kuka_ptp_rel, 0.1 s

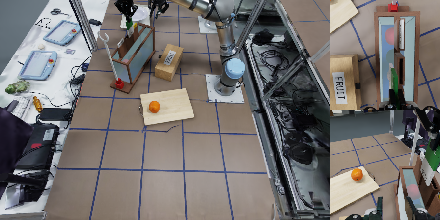R joints 109 -81 102 -160 -51 -31, 519 131 390, 32 79 -52, 93 -37 1, 34. L joints -92 -116 -44 -109 89 -69, 657 215 415, 0 -1 -100, 93 -37 0, 6. Camera 457 1128 1017, -2 -49 -87, -100 -2 4

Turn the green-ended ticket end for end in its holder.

R: GRIP(34.2)
L: PTP_REL {A1 0.03, A2 -0.03, A3 0.07, A4 -0.06, A5 -0.06, A6 0.02}
L: GRIP(0.1)
